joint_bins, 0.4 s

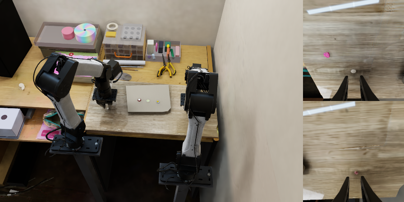R joints -4 103 61 -49 0 -4, 297 -192 29, 0 -1 -100, 20 -98 0, 23. L joints -26 89 44 -47 0 -26, 219 183 26, -2 1 -100, 22 -98 -1, 23. Camera -445 -221 1056, 58 17 -80, 28 -96 0

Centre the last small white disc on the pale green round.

128 128 128 128 128 128 65 128 128 128 129 128 128 61
